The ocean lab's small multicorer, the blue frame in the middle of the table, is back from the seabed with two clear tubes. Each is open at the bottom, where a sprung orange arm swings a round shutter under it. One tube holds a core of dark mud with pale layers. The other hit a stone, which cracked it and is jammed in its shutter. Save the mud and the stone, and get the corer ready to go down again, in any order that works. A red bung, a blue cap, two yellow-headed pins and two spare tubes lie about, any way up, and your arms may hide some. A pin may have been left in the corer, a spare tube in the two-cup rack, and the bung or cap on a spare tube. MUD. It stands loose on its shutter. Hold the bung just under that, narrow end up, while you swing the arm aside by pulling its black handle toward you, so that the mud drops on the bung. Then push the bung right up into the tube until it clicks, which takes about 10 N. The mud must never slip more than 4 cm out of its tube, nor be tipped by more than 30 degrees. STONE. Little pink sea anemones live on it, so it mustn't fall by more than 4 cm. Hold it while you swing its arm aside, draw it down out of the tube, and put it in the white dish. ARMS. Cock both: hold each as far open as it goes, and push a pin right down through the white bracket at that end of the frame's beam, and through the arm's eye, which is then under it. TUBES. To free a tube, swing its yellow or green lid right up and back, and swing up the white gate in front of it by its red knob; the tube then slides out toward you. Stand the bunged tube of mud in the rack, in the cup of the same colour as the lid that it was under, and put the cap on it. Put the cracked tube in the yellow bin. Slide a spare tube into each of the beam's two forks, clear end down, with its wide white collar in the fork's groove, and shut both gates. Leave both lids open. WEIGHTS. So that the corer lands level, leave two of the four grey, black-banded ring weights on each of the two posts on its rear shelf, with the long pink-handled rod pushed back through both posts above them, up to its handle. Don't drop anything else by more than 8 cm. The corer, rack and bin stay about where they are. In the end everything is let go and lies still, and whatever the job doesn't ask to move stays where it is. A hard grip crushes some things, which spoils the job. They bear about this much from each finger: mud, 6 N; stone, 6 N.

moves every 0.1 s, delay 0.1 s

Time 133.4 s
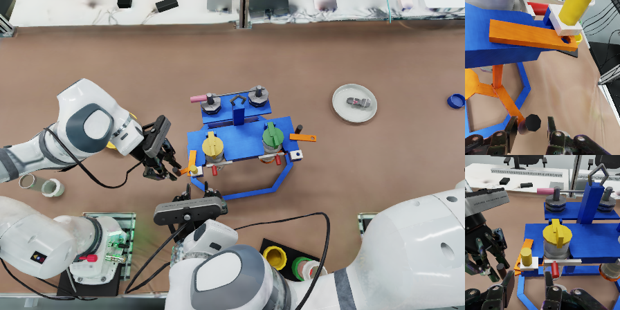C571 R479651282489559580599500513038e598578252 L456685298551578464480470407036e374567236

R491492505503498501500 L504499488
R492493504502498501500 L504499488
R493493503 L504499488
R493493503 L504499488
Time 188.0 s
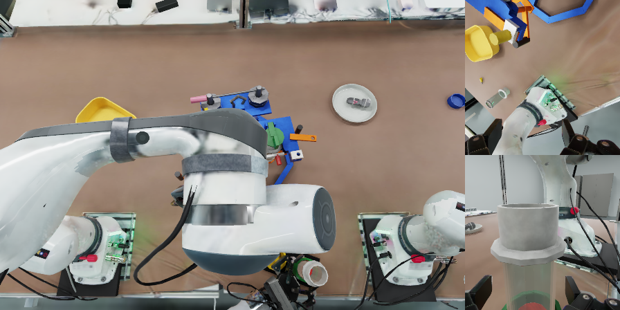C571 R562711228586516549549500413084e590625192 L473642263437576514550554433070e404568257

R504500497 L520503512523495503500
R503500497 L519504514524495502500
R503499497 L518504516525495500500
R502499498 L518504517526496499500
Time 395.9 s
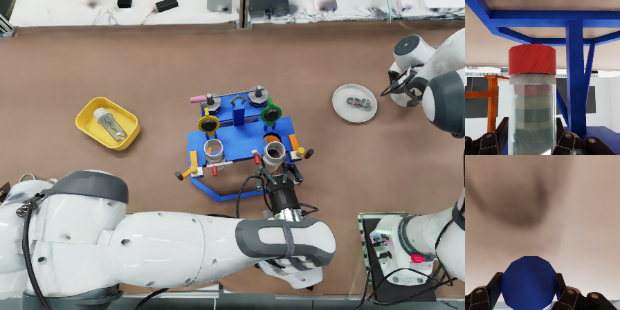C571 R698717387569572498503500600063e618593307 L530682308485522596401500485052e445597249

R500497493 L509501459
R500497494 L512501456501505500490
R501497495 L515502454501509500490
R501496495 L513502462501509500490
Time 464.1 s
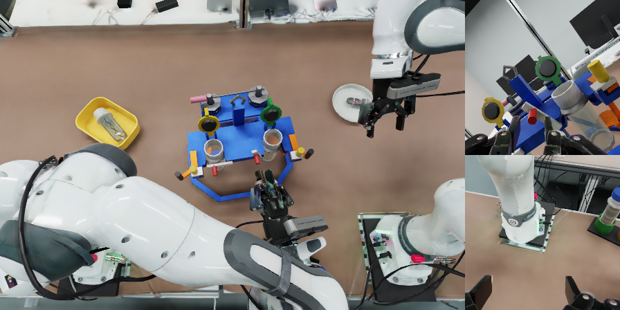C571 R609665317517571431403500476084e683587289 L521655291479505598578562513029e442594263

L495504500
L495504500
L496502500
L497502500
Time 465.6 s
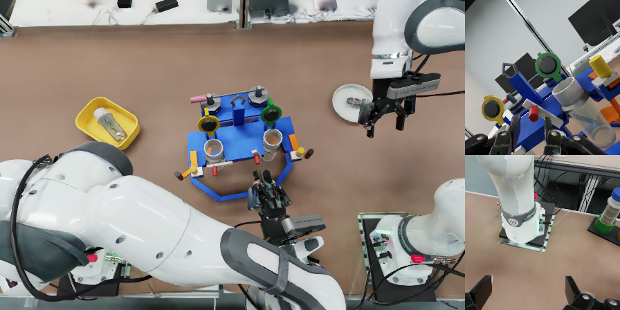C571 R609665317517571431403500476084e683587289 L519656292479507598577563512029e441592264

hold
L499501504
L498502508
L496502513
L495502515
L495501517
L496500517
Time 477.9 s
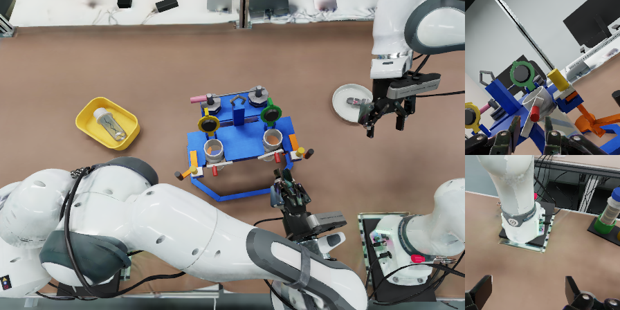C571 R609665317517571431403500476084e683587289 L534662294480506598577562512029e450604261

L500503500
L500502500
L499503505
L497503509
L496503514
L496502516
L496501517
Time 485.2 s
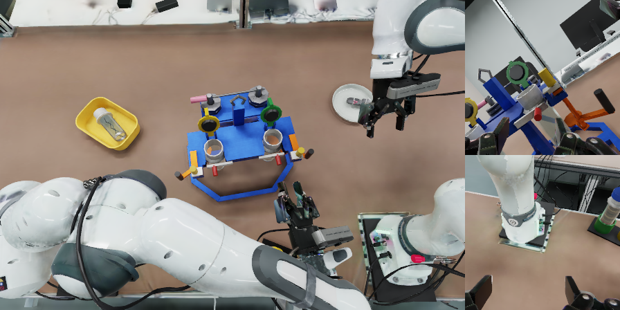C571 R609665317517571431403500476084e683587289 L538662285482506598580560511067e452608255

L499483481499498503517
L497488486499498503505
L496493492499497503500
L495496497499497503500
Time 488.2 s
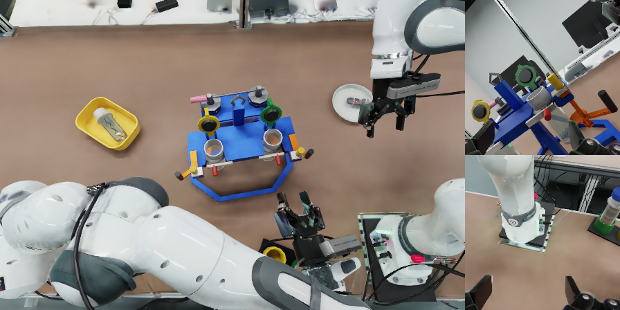C571 R609666317517571431403500476084e683587289 L538658280480507598578562512084e453609253

hold
hold
hold
hold
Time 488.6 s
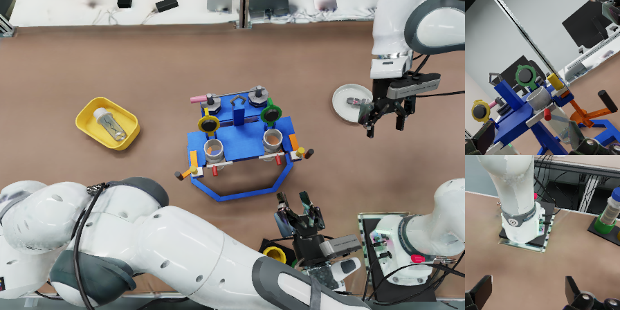C571 R609666317517571431403500476084e683587289 L538658280480507598578562512084e453609253

hold
hold
hold
hold
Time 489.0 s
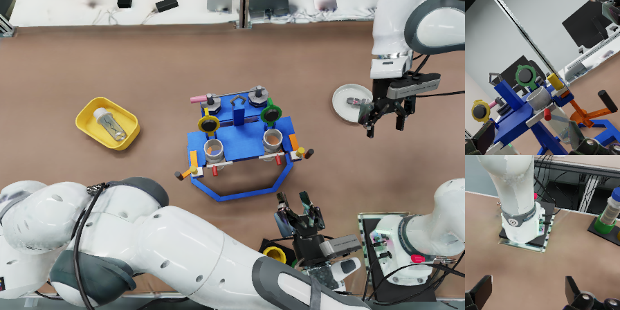C571 R609666317517571431403500476084e683587289 L538658280480507598578562512084e453609253

done
